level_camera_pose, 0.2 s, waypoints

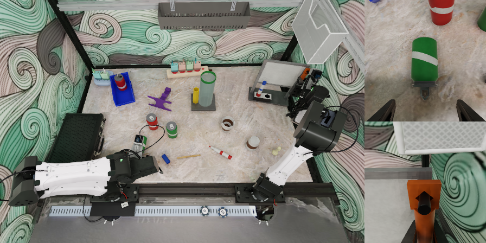R 545 697 632, 21 7 98, 98 1 -21, 18. L -211 799 299, -8 75 66, 97 21 -12, 76. Camera 876, -2 86 51, 100 2 0
R636674408521507598598501479018 L447700325492575566597521488076

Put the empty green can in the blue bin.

R636674408521507598598501479016 L448700325492575566597521488077
